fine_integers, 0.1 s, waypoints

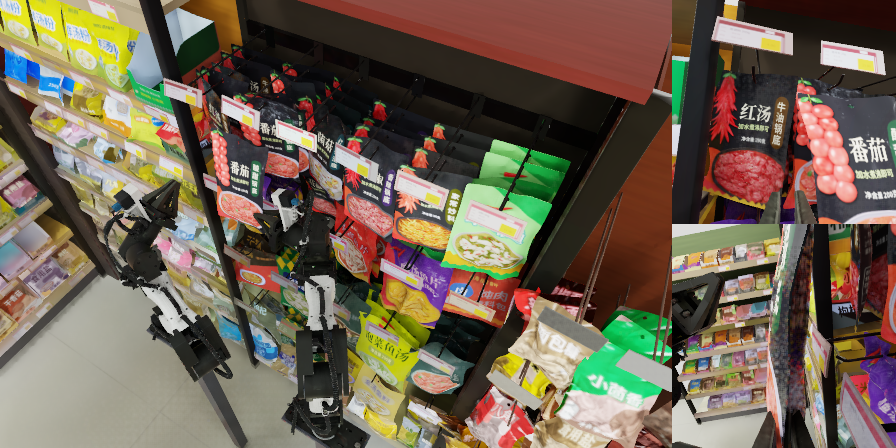R 245 103 1386, 3 100 7, 99 -2 -16, 9. L 165 275 1466, 86 -8 50, -14 -99 8, 9. Camera -302 -446 2273, 54 33 -77, 52 -85 0
24536,10349,138594,-12425,-10273,-11398,898,16481,27519,146607,14894,-68,25805,915

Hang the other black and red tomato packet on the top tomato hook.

25154,10050,139541,-12403,-10177,-11664,38,16486,27591,146613,14823,-57,25948,996
